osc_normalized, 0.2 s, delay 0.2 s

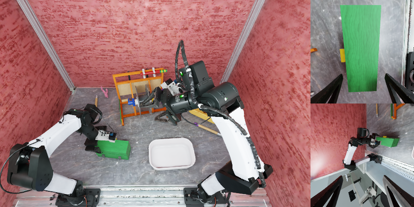R 181 -49 456, 9 85 -53, -3 -53 -85, 87. L 229 215 108, -7 -24 -97, -99 13 4, 91. Camera -131 -60 883, 63 -1 -77, -1 -100 0

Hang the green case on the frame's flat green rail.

[0.000, 0.000, 0.000, 0.000, 0.000, 0.000, -0.89, -0.001, 0.000, -0.058, -0.003, -0.003, 0.011, -0.98]
